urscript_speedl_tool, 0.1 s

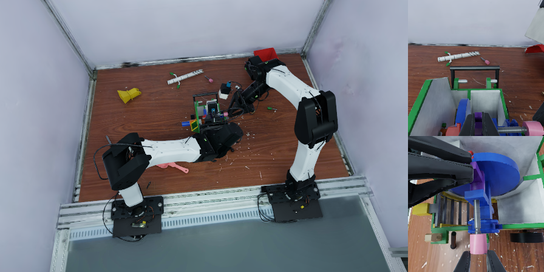R 89 780 506, -65 72 -25, -10 24 96, 14. L 10 755 483, -13 28 95, 99 0 13, 6. Camera 936, -2 89 46, 100 2 0

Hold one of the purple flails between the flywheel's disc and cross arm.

speedl(in_tool([0.002, -0.002, -0.003, 0.00, 0.00, 0.00]), a=5) # right
rq_move(255) # right
speedl(in_tool([0.000, 0.000, 0.000, 0.00, 0.00, 0.00]), a=5) # left
rq_move(255) # left
